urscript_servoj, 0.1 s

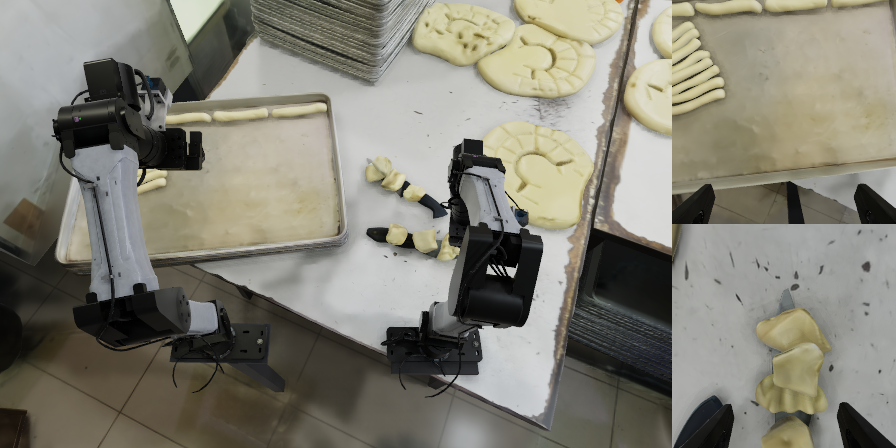R joints -9 83 56 -62 16 92, 229 -313 95, -2 -27 -96, -98 19 -3, 70. L joints 13 77 99 -85 6 11, 274 274 316, 47 0 -88, 1 -100 1, 95. Camera -174 -36 925, 46 2 -89, 1 -100 -1
servoj([-0.1584, 1.4549, 0.9776, -1.0745, 0.2771, 1.6034]) # right
rq_move(65) # right
servoj([0.2299, 1.3463, 1.7203, -1.4755, 0.1134, 0.1868]) # left
rq_move(0) # left

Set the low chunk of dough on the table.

servoj([-0.1605, 1.4589, 0.9689, -1.1004, 0.2988, 1.6201]) # right
rq_move(66) # right
